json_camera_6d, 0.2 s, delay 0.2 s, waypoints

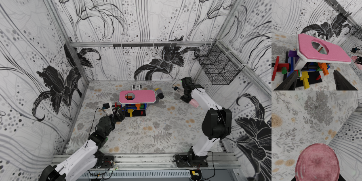R 412 61 912, 37 28 88, 61 -79 -1, 40. L -106 122 786, 39 -62 68, 81 -12 -57, 64. Camera 895, -1 -64 -77
{"right": {"position": [0.412, 0.061, 0.912], "rotation": [-0.697, -0.544, 0.467, 0.613, -0.790, -0.006], "gripper": 0.040}, "left": {"position": [-0.106, 0.122, 0.786], "rotation": [-0.435, -0.772, -0.463, 0.813, -0.117, -0.570], "gripper": 0.064}}

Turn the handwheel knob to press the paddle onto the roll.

{"right": {"position": [0.362, 0.019, 0.909], "rotation": [-0.737, -0.600, 0.313, 0.646, -0.761, 0.062], "gripper": 0.000}, "left": {"position": [-0.120, 0.120, 0.795], "rotation": [-0.563, -0.754, -0.338, 0.743, -0.284, -0.606], "gripper": 0.056}}
